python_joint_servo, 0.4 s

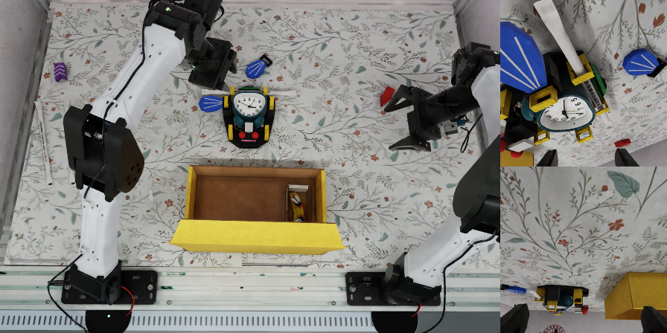R joints -15 112 88 -76 -30 72, 340 -309 101, 0 52 -86, -100 0 0, 91. L joints -23 134 127 -69 19 -91, 446 57 121, 10 -39 -91, 90 -36 25, 41. Camera -6 11 867, 31 -1 -95, 1 -100 1
right.servo_j([-0.267, 1.954, 1.536, -1.325, -0.529, 1.264])
right.gripper.move(0.091)
left.servo_j([-0.398, 2.331, 2.211, -1.207, 0.333, -1.594])
left.gripper.move(0.041)

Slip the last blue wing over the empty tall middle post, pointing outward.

left.servo_j([-0.416, 2.357, 2.245, -1.107, 0.293, -1.221])
left.gripper.move(0.040)
